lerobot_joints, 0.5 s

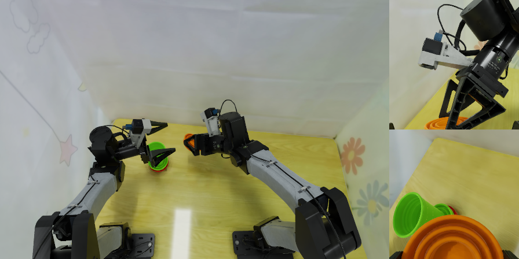R joints 24 76 45 -9 -28 21, 304 -9 160, 43 70 -57, 43 -71 -55, 76. L joints 2 70 27 42 75 0, 270 75 246, 28 -96 0, -96 -28 1, 91. Camera -86 5 852, 54 -2 -84, -2 -100 1
{"right_j1.pos": 23.7, "right_j2.pos": 76.3, "right_j3.pos": 44.9, "right_j4.pos": -8.6, "right_j5.pos": -28.1, "right_j6.pos": 20.7, "right_grip.pos": 83, "left_j1.pos": 1.8, "left_j2.pos": 69.9, "left_j3.pos": 27.0, "left_j4.pos": 42.4, "left_j5.pos": 75.4, "left_j6.pos": -0.1, "left_grip.pos": 99}

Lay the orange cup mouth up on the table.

{"right_j1.pos": 34.7, "right_j2.pos": 88.7, "right_j3.pos": 34.8, "right_j4.pos": 7.9, "right_j5.pos": 0.0, "right_j6.pos": 0.9, "right_grip.pos": 68, "left_j1.pos": 2.0, "left_j2.pos": 69.8, "left_j3.pos": 26.9, "left_j4.pos": 42.1, "left_j5.pos": 75.5, "left_j6.pos": -0.1, "left_grip.pos": 100}
